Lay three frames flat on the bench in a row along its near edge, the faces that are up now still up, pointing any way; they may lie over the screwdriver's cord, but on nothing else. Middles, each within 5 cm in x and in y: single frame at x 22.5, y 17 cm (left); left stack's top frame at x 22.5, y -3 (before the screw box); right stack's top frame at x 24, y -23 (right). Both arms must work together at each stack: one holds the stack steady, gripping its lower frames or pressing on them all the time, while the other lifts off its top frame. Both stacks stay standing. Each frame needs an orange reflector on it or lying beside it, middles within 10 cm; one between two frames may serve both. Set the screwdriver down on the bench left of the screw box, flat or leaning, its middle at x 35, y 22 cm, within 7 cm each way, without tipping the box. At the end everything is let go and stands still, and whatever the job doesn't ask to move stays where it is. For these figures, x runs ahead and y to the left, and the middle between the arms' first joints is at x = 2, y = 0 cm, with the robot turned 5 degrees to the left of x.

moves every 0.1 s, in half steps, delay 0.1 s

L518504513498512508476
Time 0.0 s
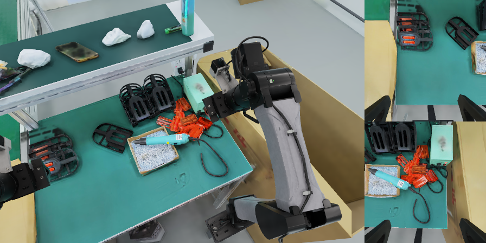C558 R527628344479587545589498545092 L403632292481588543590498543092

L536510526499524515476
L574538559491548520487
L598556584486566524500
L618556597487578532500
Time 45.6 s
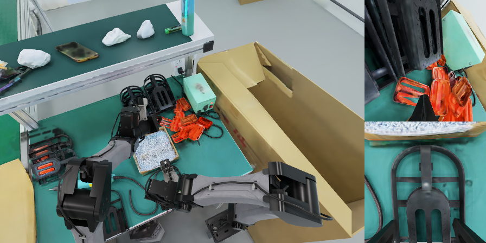C558 R491696297484593532591501543074 L478687373551548571578439486000

R519510498500500491500 L499504502
R517510497500500491500 L499504502
R517510497500500491500 L501504503
R517510497500500491500 L501504503
R519510498500500491500 L501504503
R519510498500500491500
R516510499499500493500
R514508498499500493500
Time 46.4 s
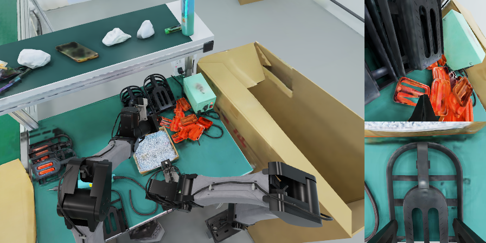C558 R492697297486594532591500542074 L478687373551549571578439486000

R512506499499500493500
R510506498
R510506498 L499496502
R509506500
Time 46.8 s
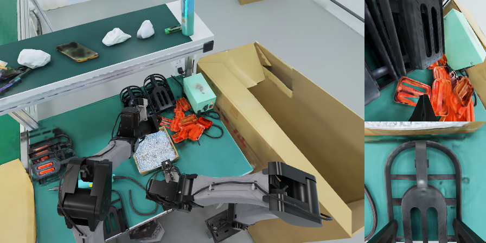C558 R492697297486594532591499542074 L478688373551549571578439486000

R507506499
R507506499
R512472503504502495500 L498498510504502500500
R516438508509502495500 L494498517509504500500
R516386517512500497500 L491500518509502500500
R509344528515500501500 L491500515506502501500
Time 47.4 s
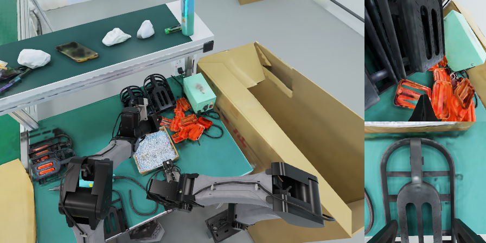C558 R494691297487594532591498542074 L478689375551547572578439486000

R495356577520496509500 L492496512
R489388621524494511500 L492494512
R497444662527492504500 L493496510
R485470672527484499500 L494500508
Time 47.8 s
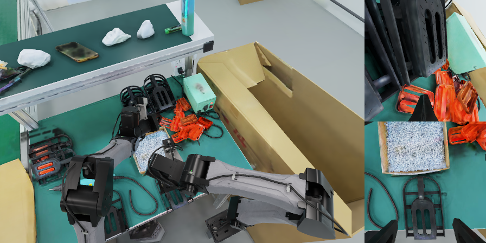C558 R494672312482589541593502536074 L477689376550547573578439485000

R466472681529476505500 L493512501497504501500
R451464689533472514500 L493522497493504501500
R446448695539472521500 L493520497493504501500
R443440701543472522500 L494518499493504501500
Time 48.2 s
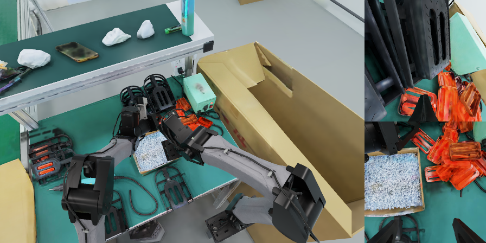C558 R496673339483586548593497538074 L477691377550547573578439486000

R439438704547472522500 L496514500495504502500
R440440706549472523500 L496514500495504502500
R432454696545476521500 L495516497493504501500
R425464688540478519500 L495518497493504501500
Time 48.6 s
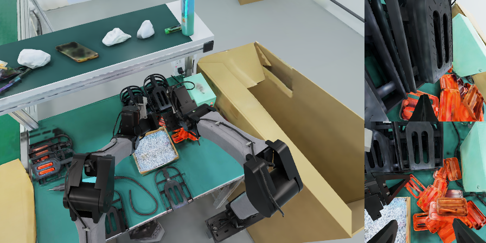C558 R492671368475577558591498542074 L477691379550547573578439486000

R413478651536482513500 L493518497493504501500
R411490617533486509500 L493518497493504501500
R429490581529490509500 L495518497493506501500
R442486563524492509500 L495518497493506501500
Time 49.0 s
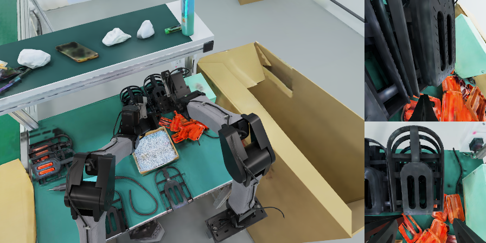C558 R484675385470572563589496546074 L476692380550547573578439486000

R455474548523494508500 L496516494493506501500
R464466538521494508500 L495518491492506503500
R476476524513494506500 L499512488494504504500
R481490511505494504500 L503504488495502502500
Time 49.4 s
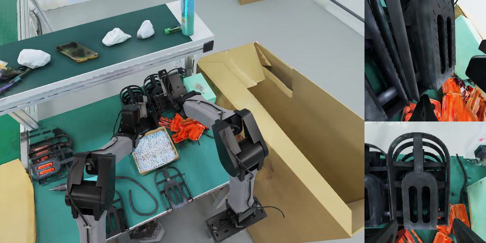C558 R482675387469570564588496546074 L476691380550546573578439486000

R482490509505496504500 L502504490
R483490512505496504500 L501506489495502502500
R483490512505496504500 L501506489495502502500
R483490512505494504500 L501504489
R483490512505494504500 L501504489
R481488511506496505500 L501504489
R481490511507496503500 L501506489495502502500
R483488512507496503500 L501506489495502502500
R483488512507496503500 L501506489
R483488512507496503500 L501504489
R483490512505496503500 L501504489
R483490512505496503500 L498504490
R483488512507496503500 L499502493
R483488512505496504500 L499500493
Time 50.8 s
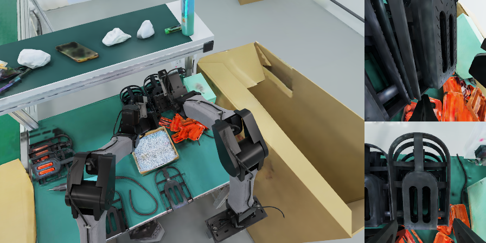C558 R482676387469570564588496547074 L476692380550547572578439486000

R483488512505496504500 L499500493
R483490512505496504500 L499500493
R483488512507496503500 L501500494
R483488512507496503500 L502500492
R483490512505496503500 L501498494
R483488512505496504500 L501498494
R483490512505496504500 L501498494
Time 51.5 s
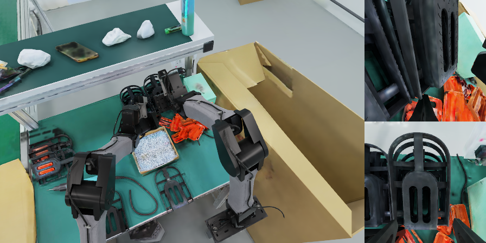C558 R482676387469570564588496547074 L476692380550548572578439487000

R483488512505496504500 L501496494
R468494525508492506500 L499500497
R453500538512490508500 L500500500500500500500
R445510547514490509500
R443516551514490509500
R448510544514490509500
R454502542514492509500
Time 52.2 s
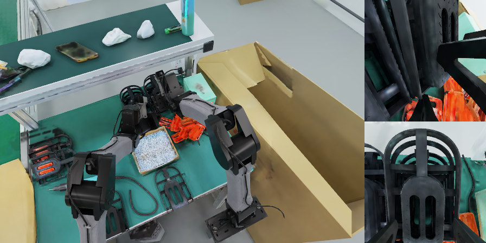C558 R477682392468570564588497548074 L476692380550548572578439487000

R462488533514494507500
R466484526513494506500
R482494516507496503500
R495502506502500501500
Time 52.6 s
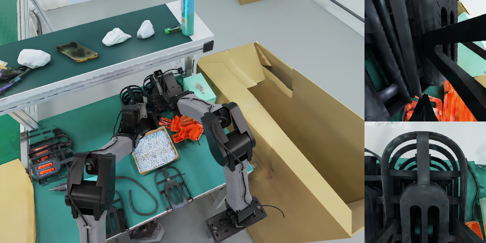C558 R476682394467569565588497548074 L476692380550548572578439487000

R495502506
R495502506
R495502506
R495502506
R495502506
R495502506
R495502506
R495502506
R495502506
R495502506
R496502505
R497502501
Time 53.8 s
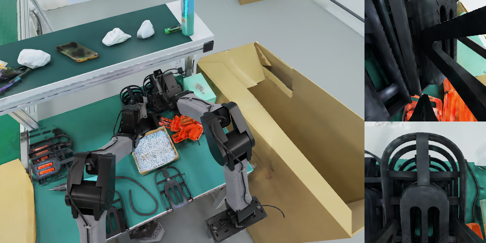C558 R476682394467568565588497548074 L476692380550548572578439487000

hold
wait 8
L490510506497502501500
L483518512496504500500
L482518516495504502500
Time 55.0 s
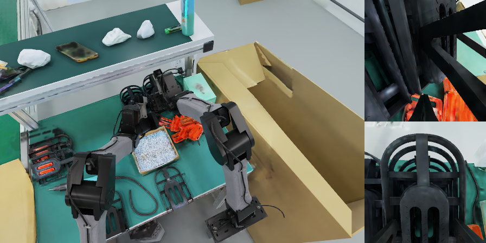C558 R476682395467568566588497548074 L476692380550548572578439487000

L479518517
R499502497500498500460 L482524509495502502500
R499502497500498500460 L487526505496502500500
R500504496498498499460 L489524504
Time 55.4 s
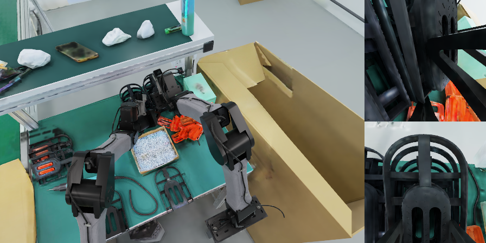C558 R475682395466567566588497548058 L475692382551548571578439486000

R502504496498500499460 L489524504
R502504496498500499460 L489524504
R502504496 L489524506
R495462497511498505490 L489526506
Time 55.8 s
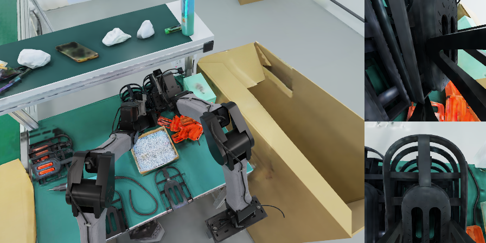C558 R475682395466567566588497548058 L475692382551548571578439486000

R487420500521494512490 L489526506
R489404495524494514490 L489524506
R494388490525494516490 L488518507
R524384474524498516490 L488518507
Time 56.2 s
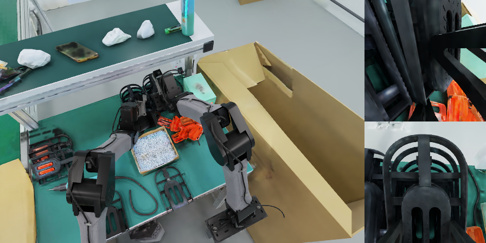C558 R475680394465564568587497549058 L475693382551548571578439486000

R550382459523500513490 L488518507
R586400426514500509490 L488520507
R609424399504498502490 L484516510
R611434409 L485514508
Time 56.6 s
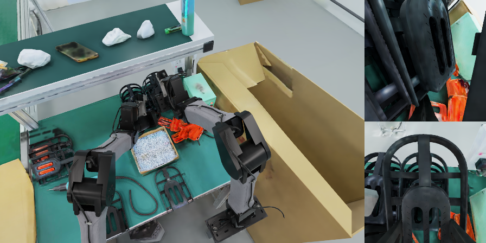C558 R484672383463561570587497549058 L475694383552549570577438485000

R598436427 L488514507
R567442452505498503490 L488514507
R547456462 L488516507
R526468473 L499486488502496501500
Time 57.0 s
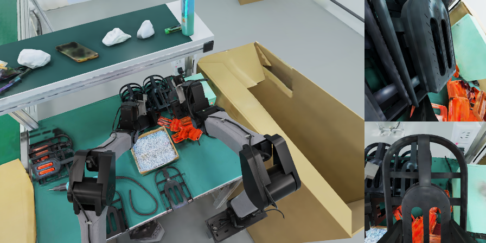C558 R496666375463561570588497548058 L475693383552548570577439485000

R518472480 L509458471506494501500
R513482486500498500490 L506442454502494501500
R512488488498502499490 L504416449497494501500
R513486491 L512396466504500497500
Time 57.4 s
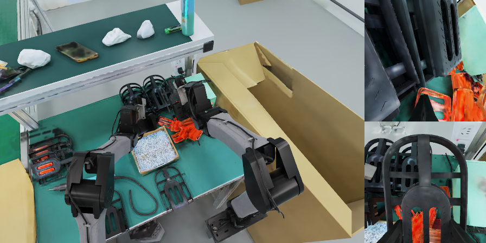C558 R497668374463563569587497549058 L474693378549552570579440489000

R512484493 L521406470503504495500
R511482494 L522444473499506493500
R511482494 L520478472494506495500
R513480495 L515492483495502496500
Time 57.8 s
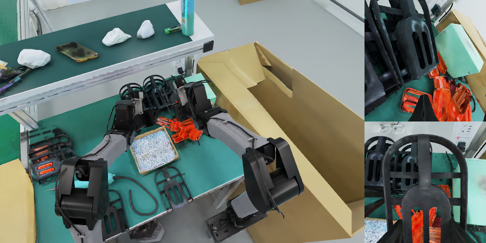C558 R497668374463563568587497549058 L474683377549549572579440487000

R513480495 L507490494501500498500
R513480495 L507488494
R511480494 L507488494
R511480494 L507486494
R511480494 L509488495
R513480495 L507488494
R513480495 L507488494
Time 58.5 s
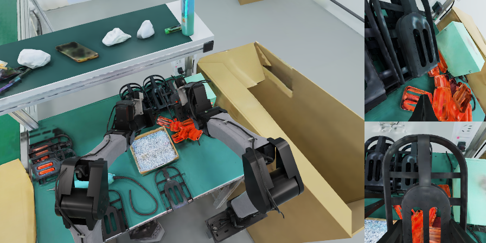C558 R497668374464564568587497549058 L474683377549549572579440487000

R511480496 L509488495
R511478496 L507488494
R511478496 L507488494
R510478498 L509488495
R510478498 L509488495
R510478498 L507488494
R510478498 L507488494
R525484479499504497490 L505494498500500500500
R540492461494504493490 L500500500
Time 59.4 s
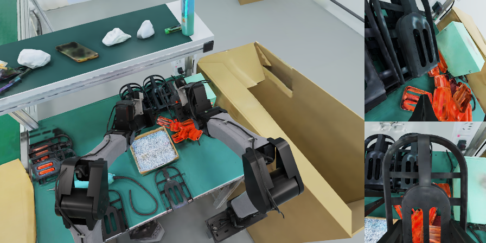C558 R497668373464565567587497549058 L474683377549549572579440487000

R563502422484506486490 L479486479496496505540
R581514390474508481490 L457474455493490510540
R594528361462508478490 L432446415485486517540
R604536345456508475490 L408412386485482522540
